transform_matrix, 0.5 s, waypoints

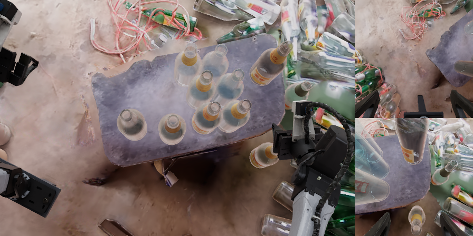R 443 -261 142, 56 40 -72, 54 -84 -4, 66. L 278 350 313, 45 -1 -89, -2 -100 0, 93. Camera 168 -89 1078, 18 9 -98, 45 -90 0
right matrix: 0.626 0.538 0.564 0.443 0.365 -0.842 0.398 -0.261 0.689 -0.044 -0.724 0.142; gripper: 0.066
left matrix: 0.892 -0.016 0.451 0.278 -0.013 -1.000 -0.011 0.350 0.451 0.004 -0.893 0.313; gripper: 0.093

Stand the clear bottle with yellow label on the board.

right matrix: 0.648 0.557 0.520 0.375 0.427 -0.831 0.357 -0.304 0.630 -0.009 -0.776 0.077; gripper: 0.067
left matrix: 0.892 -0.016 0.451 0.278 -0.012 -1.000 -0.011 0.350 0.451 0.004 -0.892 0.314
